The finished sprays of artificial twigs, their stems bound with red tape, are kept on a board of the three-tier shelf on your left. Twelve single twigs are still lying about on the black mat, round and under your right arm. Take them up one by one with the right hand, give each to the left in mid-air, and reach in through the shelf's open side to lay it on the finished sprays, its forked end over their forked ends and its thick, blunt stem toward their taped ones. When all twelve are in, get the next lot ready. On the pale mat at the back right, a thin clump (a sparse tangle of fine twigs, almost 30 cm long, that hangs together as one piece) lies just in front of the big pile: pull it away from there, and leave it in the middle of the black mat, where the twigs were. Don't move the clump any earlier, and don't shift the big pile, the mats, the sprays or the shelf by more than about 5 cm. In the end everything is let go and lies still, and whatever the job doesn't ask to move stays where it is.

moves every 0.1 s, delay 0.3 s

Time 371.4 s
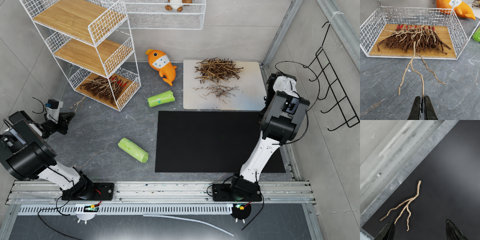C559 R606708366522594474426499432058 L381698373541541581589499455004

hold
hold
R504505498504501504480 L505502514498501501497
R508511494508501508480 L510504527497502501497
R511523491512502511488 L517507551495504502497
R510528492516501514500 L519506570495505503497
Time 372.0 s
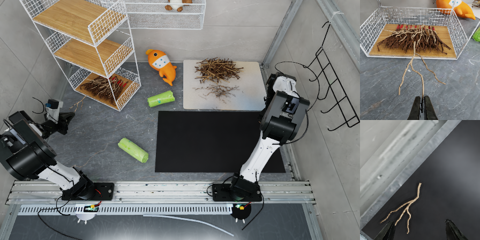C559 R607708366523594474426499433050 L381698373541542581589499455004

R505524503516499510500 L518505581495504504497
R502520512515497506500 L517505584495502504497
R499513517512496502500 L513504571496500504497
R497510516509496501500 L511504558496500503497
R497505512507497501500 L504502534498498502497
